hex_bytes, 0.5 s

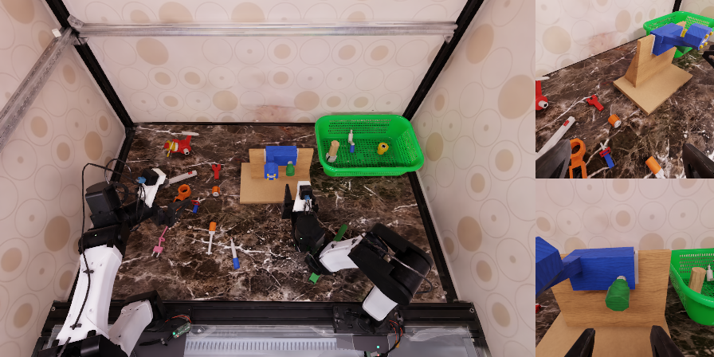R 87 755 438, -8 3 100, 99 9 8, 44. L -260 690 385, 62 36 69, 75 -1 -66, 90. Camera 912, 0 85 53, 100 0 0

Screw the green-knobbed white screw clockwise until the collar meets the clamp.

77F7C58D37AD80E74C823800800800800800800033
